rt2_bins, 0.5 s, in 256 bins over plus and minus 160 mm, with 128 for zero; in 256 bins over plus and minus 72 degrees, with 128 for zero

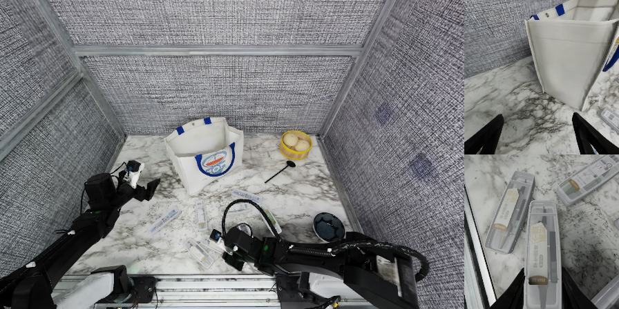R 119 -35 30, 24 54 -81, 91 -41 0, 41. L 349 270 171, 86 -34 -39, -41 -90 -12, 87. Camera -58 -56 795, 64 0 -77, -1 -100 0

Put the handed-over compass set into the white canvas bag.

0 191 140 215 139 112 158 255 111 87 164 136 127 88 23
